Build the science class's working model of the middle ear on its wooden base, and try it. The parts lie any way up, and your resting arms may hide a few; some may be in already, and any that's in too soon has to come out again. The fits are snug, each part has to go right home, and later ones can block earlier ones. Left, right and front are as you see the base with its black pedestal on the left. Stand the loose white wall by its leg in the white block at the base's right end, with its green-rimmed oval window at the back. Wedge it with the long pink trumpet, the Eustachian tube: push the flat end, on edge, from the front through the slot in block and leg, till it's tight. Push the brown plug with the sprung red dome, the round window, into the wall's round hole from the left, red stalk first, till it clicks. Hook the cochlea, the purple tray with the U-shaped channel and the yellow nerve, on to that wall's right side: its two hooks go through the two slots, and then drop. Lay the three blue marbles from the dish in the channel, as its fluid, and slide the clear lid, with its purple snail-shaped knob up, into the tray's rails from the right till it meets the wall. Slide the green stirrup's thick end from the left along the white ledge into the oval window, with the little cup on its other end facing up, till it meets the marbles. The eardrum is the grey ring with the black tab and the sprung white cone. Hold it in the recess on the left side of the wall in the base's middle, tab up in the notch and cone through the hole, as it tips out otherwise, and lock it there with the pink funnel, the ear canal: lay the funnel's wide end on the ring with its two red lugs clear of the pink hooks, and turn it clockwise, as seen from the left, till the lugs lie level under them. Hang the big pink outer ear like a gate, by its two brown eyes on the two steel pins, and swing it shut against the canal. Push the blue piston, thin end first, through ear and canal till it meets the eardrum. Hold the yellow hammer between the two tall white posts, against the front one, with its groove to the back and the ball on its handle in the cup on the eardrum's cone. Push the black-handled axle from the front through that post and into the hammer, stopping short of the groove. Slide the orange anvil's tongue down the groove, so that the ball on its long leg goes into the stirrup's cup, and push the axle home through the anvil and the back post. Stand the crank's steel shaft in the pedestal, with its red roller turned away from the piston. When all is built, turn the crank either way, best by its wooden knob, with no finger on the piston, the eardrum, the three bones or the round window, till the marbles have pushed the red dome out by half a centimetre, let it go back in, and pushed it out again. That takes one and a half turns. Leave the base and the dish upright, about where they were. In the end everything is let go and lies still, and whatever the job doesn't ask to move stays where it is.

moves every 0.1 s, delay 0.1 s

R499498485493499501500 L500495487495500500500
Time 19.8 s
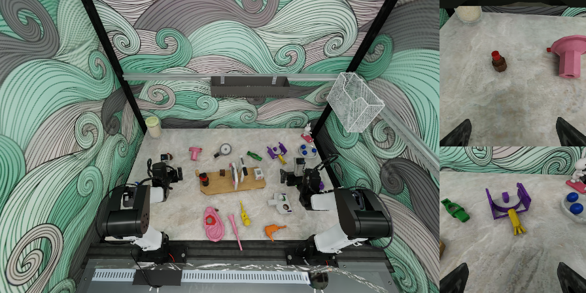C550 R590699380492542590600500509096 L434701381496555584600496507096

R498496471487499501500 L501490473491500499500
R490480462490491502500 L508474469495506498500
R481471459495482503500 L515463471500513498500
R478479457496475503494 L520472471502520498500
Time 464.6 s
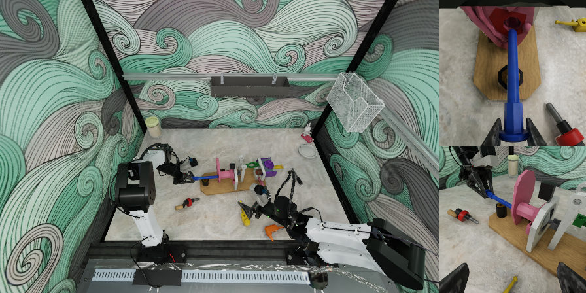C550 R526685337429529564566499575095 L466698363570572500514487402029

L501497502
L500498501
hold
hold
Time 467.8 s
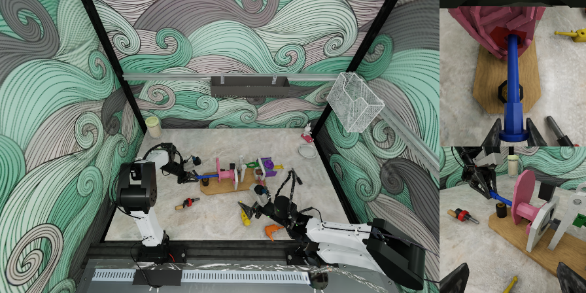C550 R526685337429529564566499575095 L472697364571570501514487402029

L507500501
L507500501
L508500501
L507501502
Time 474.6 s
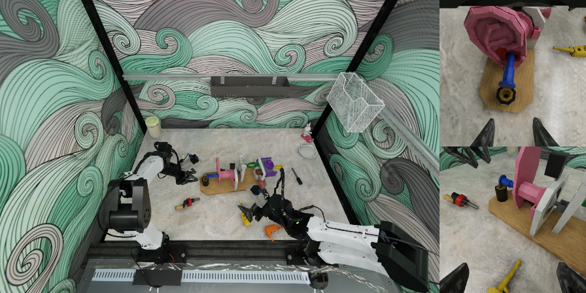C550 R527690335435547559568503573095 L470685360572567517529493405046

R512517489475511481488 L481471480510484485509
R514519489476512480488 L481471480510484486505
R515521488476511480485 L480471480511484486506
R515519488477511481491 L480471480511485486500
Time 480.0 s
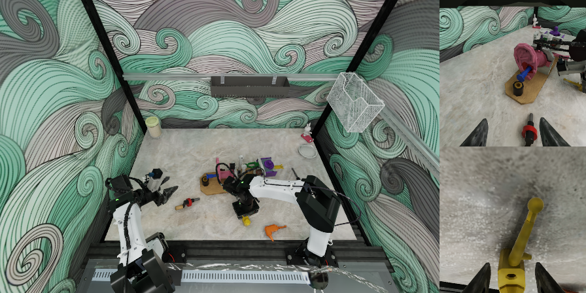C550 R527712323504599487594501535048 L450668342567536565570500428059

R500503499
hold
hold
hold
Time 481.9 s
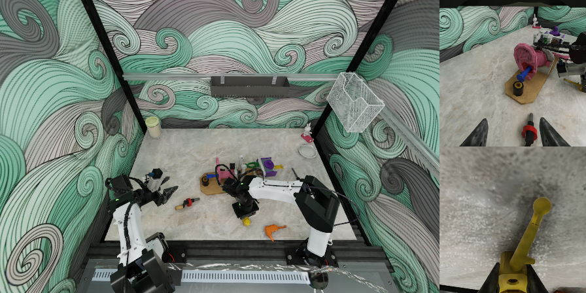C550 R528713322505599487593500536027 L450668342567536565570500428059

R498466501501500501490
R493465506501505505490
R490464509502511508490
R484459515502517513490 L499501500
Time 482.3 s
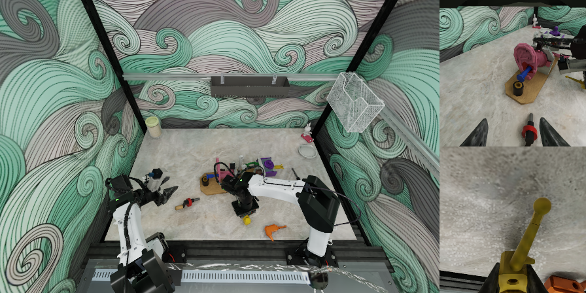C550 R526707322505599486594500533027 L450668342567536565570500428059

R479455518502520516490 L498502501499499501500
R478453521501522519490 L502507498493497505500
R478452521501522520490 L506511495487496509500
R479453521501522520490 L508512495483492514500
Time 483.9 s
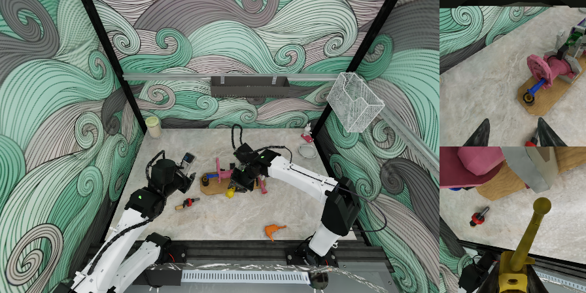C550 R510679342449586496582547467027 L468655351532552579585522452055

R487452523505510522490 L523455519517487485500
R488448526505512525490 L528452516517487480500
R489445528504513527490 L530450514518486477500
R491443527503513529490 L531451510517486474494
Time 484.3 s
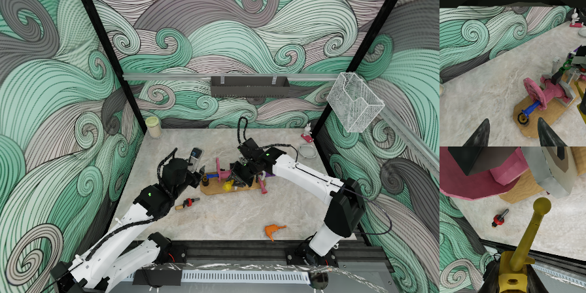C550 R508673347438579502571556458027 L479648354533542585588518457055

R492441527503512530490 L530451506516486471494
R494440525503511531490 L527454503514486469500
R496438524503510532490 L527457499512486468500
R500438522504508531490 L526463495510487467500
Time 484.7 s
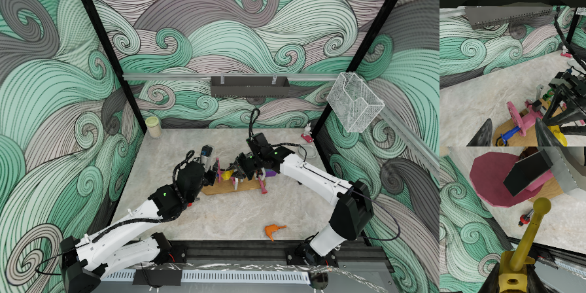C550 R507664355422562510548568445027 L494640353535524590593503463049

R504438520505507531490 L525467492509488467500
R507441516506505528490 L521475490507490469500
R508446512506504525490 L516483490505491473500
R507449509507502521490 L511491491504493477500
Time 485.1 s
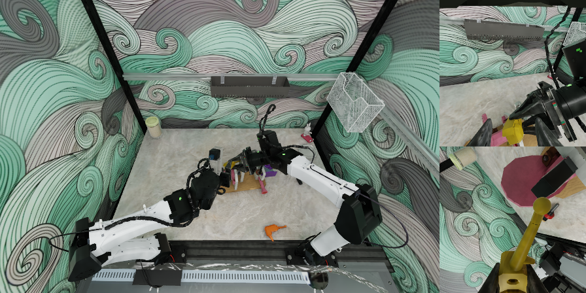C550 R509657360413548516529573438027 L505635349536512593593486466049

R505454505509500517490 L504496495502494483500
R505458502509500514490 L500504497501494487500
R505462500510499512490 L498507498500495490500
R506464500510499511490 L499511497500496492500
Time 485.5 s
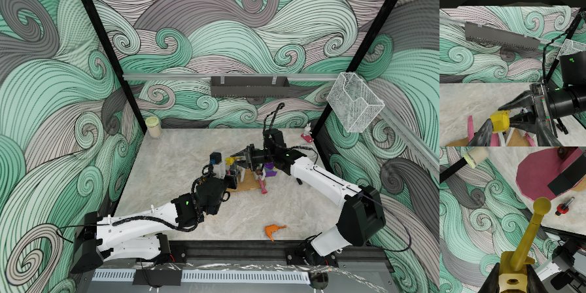C550 R510653362410539517519574435027 L508633346535506594591474468049

R506465501510499510490 L499512497500497494500
R506466500510499510490 L499511497500497494500
R506467500510500510490 L499510498500497494500
R506467499510500509490 L499510498500497494500
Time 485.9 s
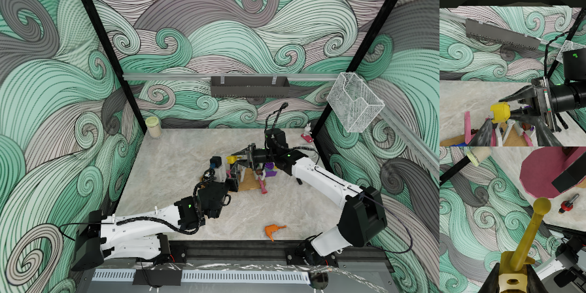C550 R511651363408535518516574434027 L509636345534505594590471469049

R505467499510499509490 L499510498500497495500
R505467500511499508490 L498508499500498496500
R504468499511499507490 L497505499500498496500
R504470499511499507490 L496504500500498496500
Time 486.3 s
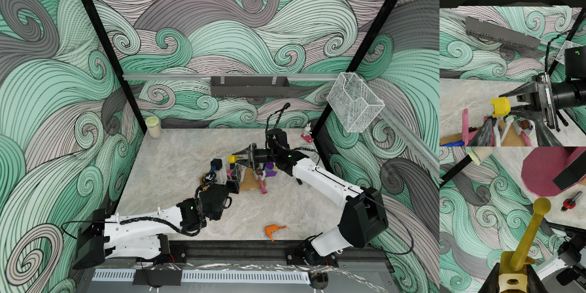C550 R512651363407533518514574434027 L510638344534504594590469469049

R504470499511499507490 L496504500500498497500
R504470499511499506490 L496505500500498497500
R503473499510500505490 L496505500500498497500
R501481500508500504490 L497503500499498498500
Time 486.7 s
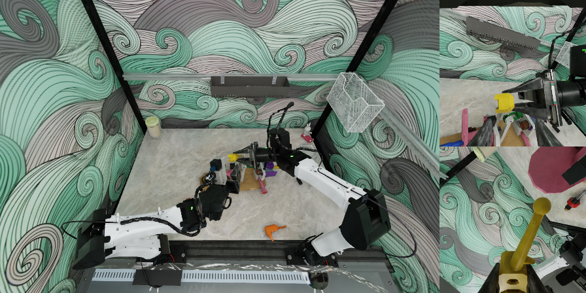C550 R513646362406529519511578438027 L509639344533504594590468470049

R500490501505500502490
R499498502
R500502502
R500503501
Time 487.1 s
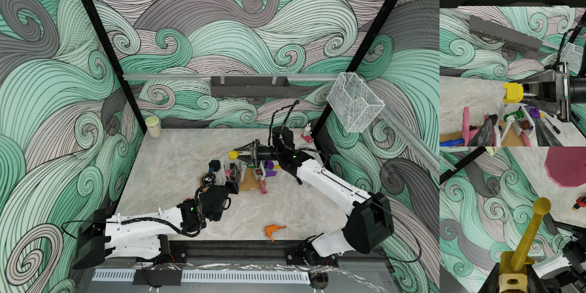C550 R513642362405526520510581441027 L509639344532504595590467471049

R500503501
R500503501
R500503501
R500503501
R500503501
R500502501
R500502501
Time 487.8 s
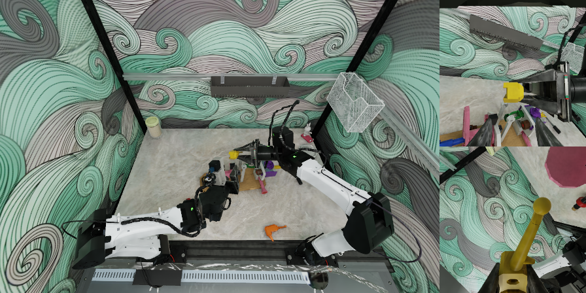C550 R513642362405526520510581442027 L509639344532505595590467471049

R500502501 L500498500
R500502501
R500502501
R500502501
R500502501 L504499508501501499500
R500502501 L507499516501502499500
L507499515
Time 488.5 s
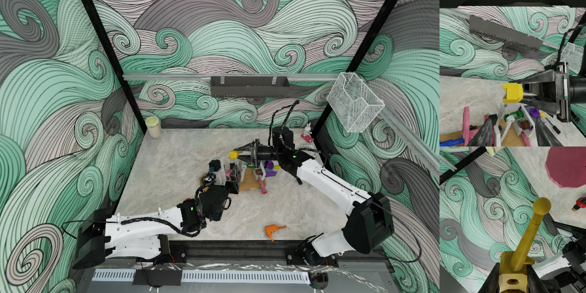C550 R513642363406526520510581442027 L509639345532504595590467471049

L506498518
L506497516502501499500
L505496518
L504498513
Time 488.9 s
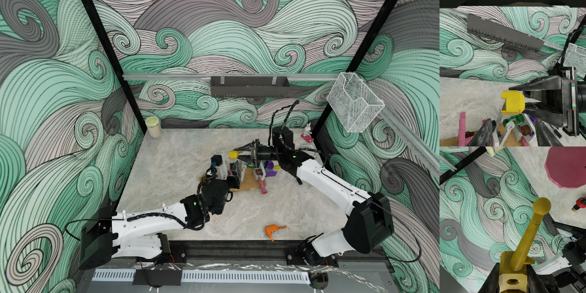C550 R513643363406526520510581442027 L511639350532505595590466471049

L503497511
L503496510
L504496512
L504498512
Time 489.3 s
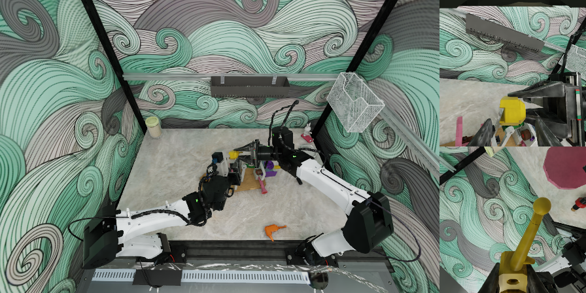C550 R513643363406526520510580441027 L511639353532504595589466471049

L504499512
L503499511
L502498508
L501497506
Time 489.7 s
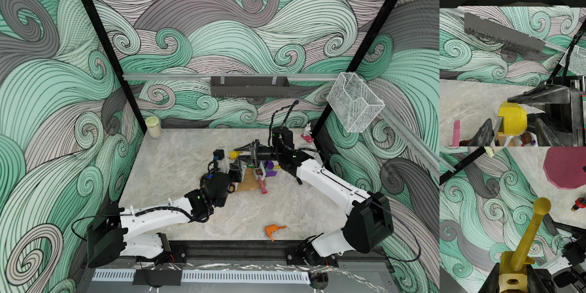C550 R513643363406526520510580441027 L512639356532505595589466471049

L500498504
L500498504
L500498504
L500498504
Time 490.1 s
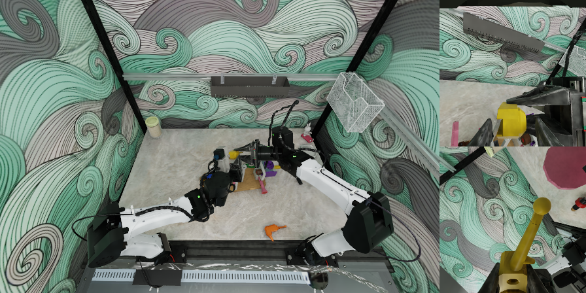C550 R513643363406526520510580441027 L512639356533504594589466471049

L500499503
L500499502
hold
hold
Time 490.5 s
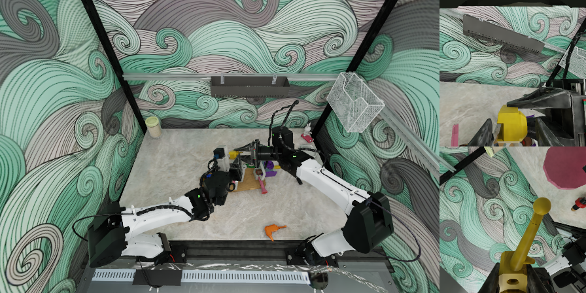C550 R513643363406526520510580441027 L512638357533503594589466470049

hold
hold
hold
L500501500501500500460
L500501500501500500460
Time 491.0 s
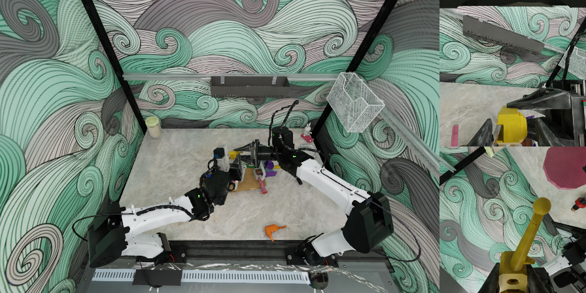C550 R513643363406526520510580441027 L512638357533503594589466470040

L500502500500500500469
L501501499500501500471
L500502499500501500471
L500502499500501500471
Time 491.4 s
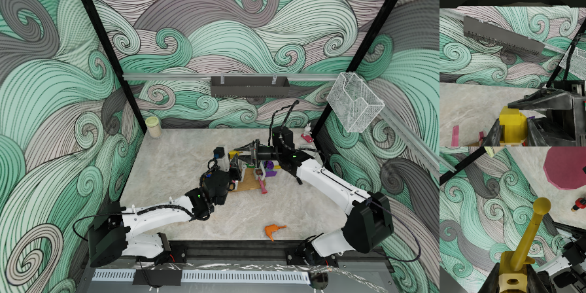C550 R513643363406526520510581441027 L512638357532503595589467470029

hold
hold
hold
hold
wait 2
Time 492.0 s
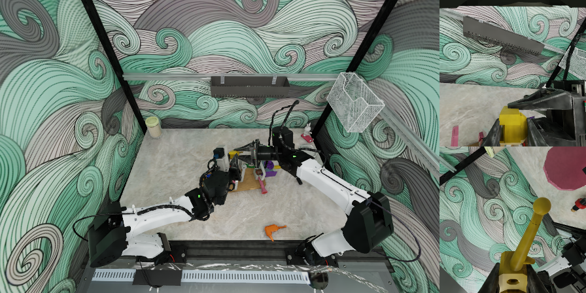C550 R513643363406527521510581442027 L512638357533502595589466470029

hold
R500499500499500501522
R500499500499500501522
R499499499500499501519
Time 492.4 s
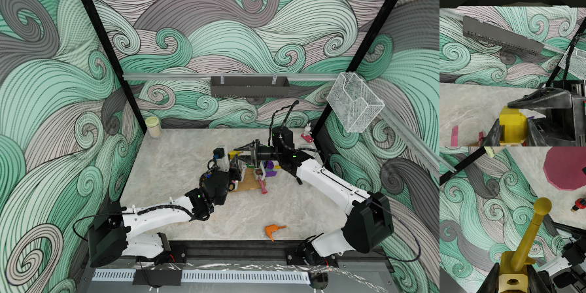C550 R513643363406527521510580441048 L513639357534502594589467469029

L499499500
L498498500
L498498500
R507499498500499500500 L498497500
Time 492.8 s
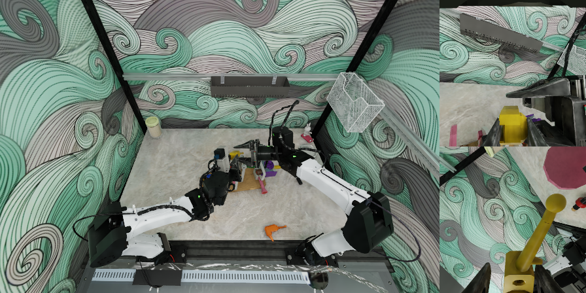C550 R513643363406526520510580441048 L513639357534503594589467468029

R515498495499499499500 L498497501
R524496494 L498496501
R530493491500500499500 L498496501
R531489487 L499496500
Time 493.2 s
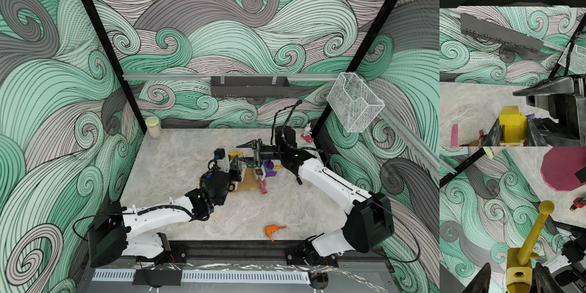C550 R518643364406527521509579440048 L513640357534503594589467469029

R530487484 L500496500
R529506480503494493500 L500497500
R528524477503490487500 L501497500
R521528477502489486500 L501497500
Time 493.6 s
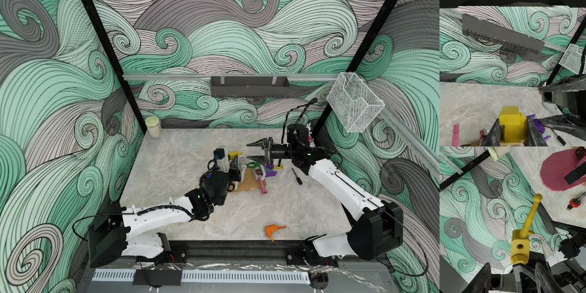C550 R527642362406529520513581443048 L512639357533503594589467470029

R525528478504487484500 L501499500
R530530480506485483500 L500501501499500501490
R527527484504487485500 L500502501
R530530485504487484500 L508506497497502508490
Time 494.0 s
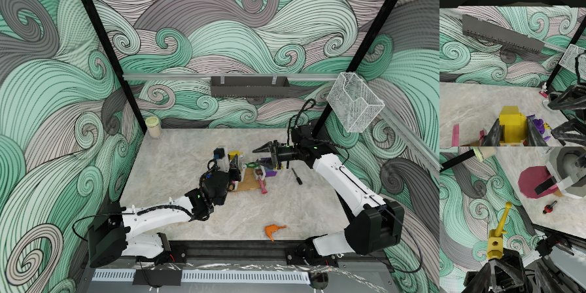C550 R534647360409540515528582450048 L512639357533503594590467470029

R533530487505487482500 L515509493494504515490
R528524489505489485500 L514510494495504514490
R532526493506491483500 L519511493494506519490
R533529493506490481500 L521516494493508525490
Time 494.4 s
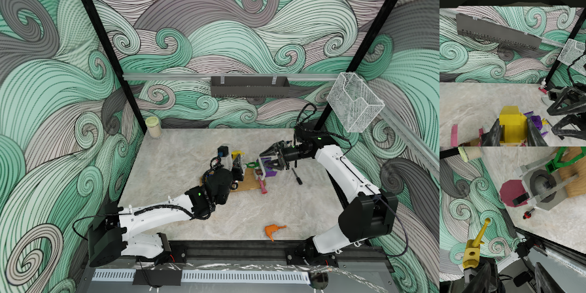C550 R544654361416553510545580461048 L515637355535509593591473468029

R528524494504492484500 L520515495494507523490
R532527496504492483500 L522514494495509523490
R534529495504491481500 L523516494494511525490
R529524495503492484500 L521515496495510522490
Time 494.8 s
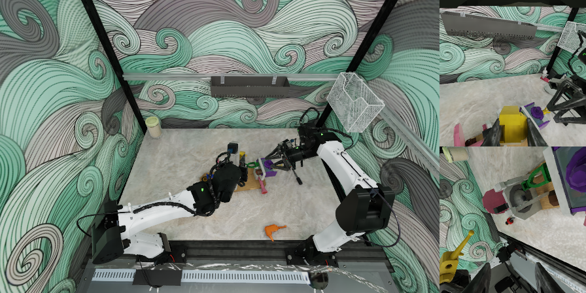C550 R553660363424564510559575471048 L521636354539519590592488463029

R532526495503492482496 L520513497495511522490
R535527494503492481500 L519514498495512523490
R530523493502493484500 L517515499495511521490
R533525492501492483500 L517515500495512522490
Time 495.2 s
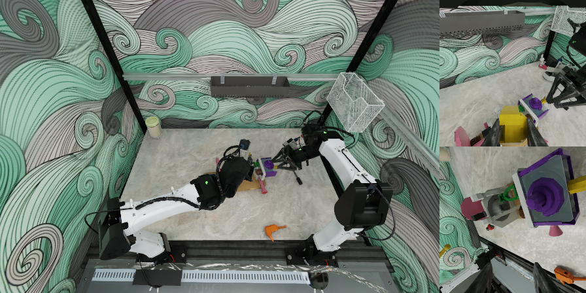C550 R562667365434574511572566479045 L526634354544528586589500454029

R535528491501491481500 L516517501494513523490
R530525489499492484500 L513516502495510520490
R533527489500492483500 L511518504494511520490
R535530489500491481500 L510520505493513522490
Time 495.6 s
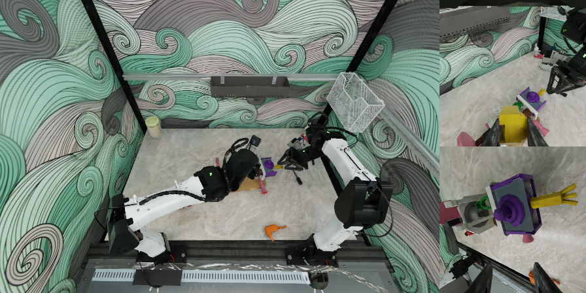C550 R570672366444582513581557487045 L530633354547536581584511447029

R529528487498492484500 L509518506494511519490
R532530490500492483495 L509520507493512519490
R535532492501491482495 L508523506492514521490
R530528492500493485500 L507522506493512518490
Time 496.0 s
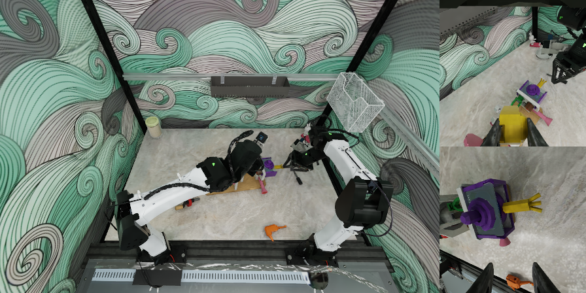C550 R580679367458590514590543496040 L532633356548548573575521437029

R532528493501493484500 L505524507492514518490
R534530494502492482500 L504527507490516519490
R527526491500493486500 L505523507492513516490
R531526491501493484500 L503527508490515516490
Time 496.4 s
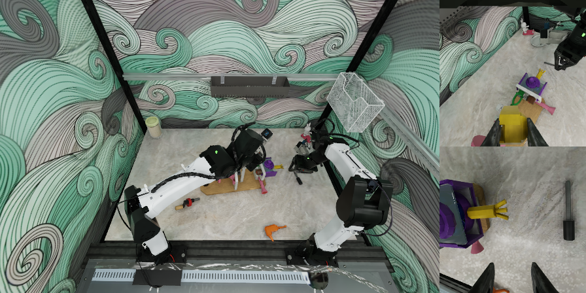C550 R588685368469594516595531502040 L533634359549557566566525429029

R534526493502492483500 L502531507488517517490
R527523491500494486500 L502527507490514513490
R528522490501493486500 L500531508489516513490
R530524491502493485500 L499534506487519513490
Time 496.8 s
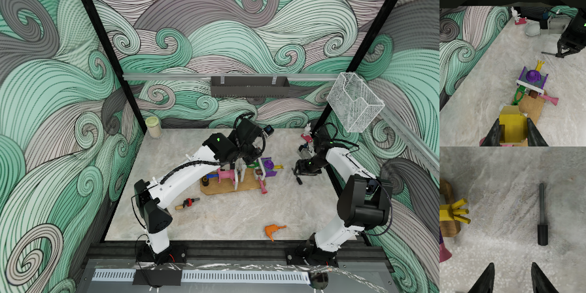C550 R597693369482596520598517509040 L533638363548568555553527420029

R531526488501493484500 L499535511486521512490
R530522488501493484500 L496540513484522511490
R521511491501494488500 L494545511483522510490
R512505492500496492500 L494545510483521508490
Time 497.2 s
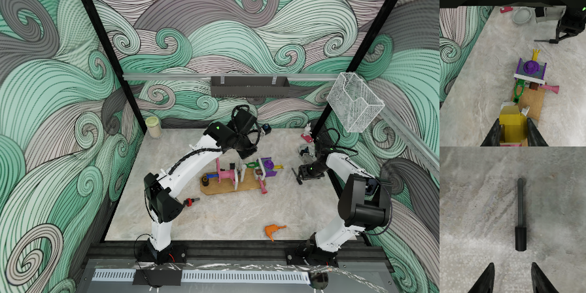C550 R604700367492597521599505515040 L531643370550576542540523411029

R507500491499498495500 L497537503486516505490
R503500488498499497500 L499534499487514504490
R502501486497499498500 L500530497488513502490
R501501485496499498500 L500528500489512501490
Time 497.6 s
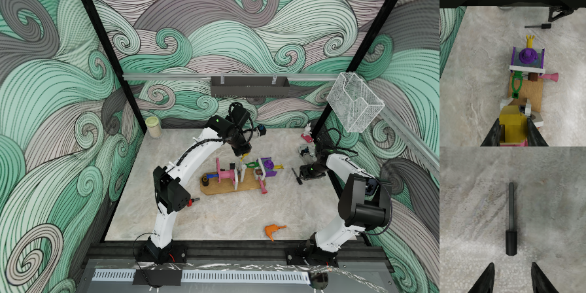C550 R606701368495597523599501517040 L529651373550582526527514405029

R501500487496499499500 L498528502490509502490
R501500490497500499500 L498528500490508502490
R500501492 L500525497491507501490
R499501495 L501524496491507501490
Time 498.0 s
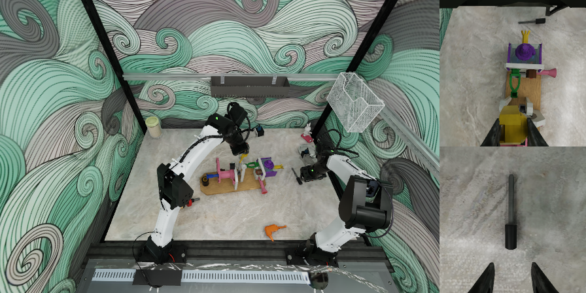C550 R607700366497598521598499518040 L528655375551584519521509403029

R499501498 L500525497491507501490
L499527497490506502490
L499527498490506502490
L500522497492505501490
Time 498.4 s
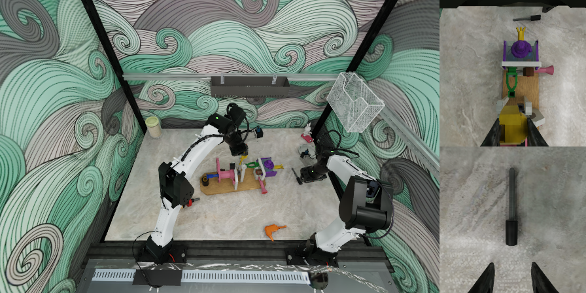C550 R606701365497598520598500518040 L527657375551585515518506402029

L500518496493504500490
L501515496494503500490
L500516496494503500490
L500516496494503501490
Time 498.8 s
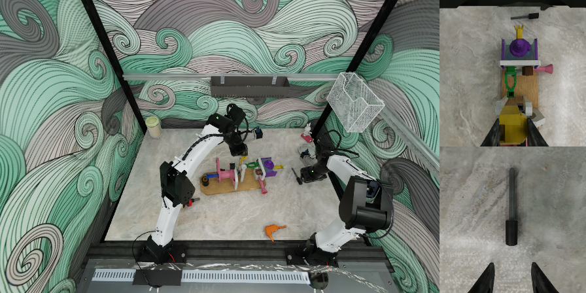C550 R606701365497598520598500518040 L528658375551585513516505401029

L500516496494503501490
L500514497495502501490
L500513498495501501490
L500511498496501501490
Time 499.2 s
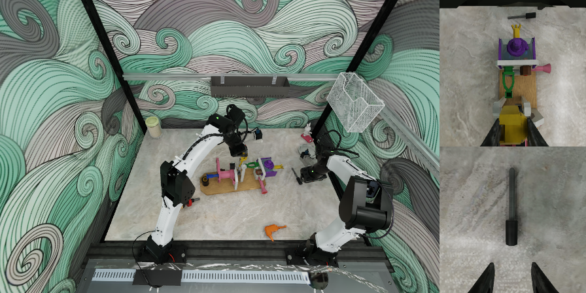C550 R606701365497598520598500518040 L528660374552585510515502401029

L500506499
hold
hold
hold
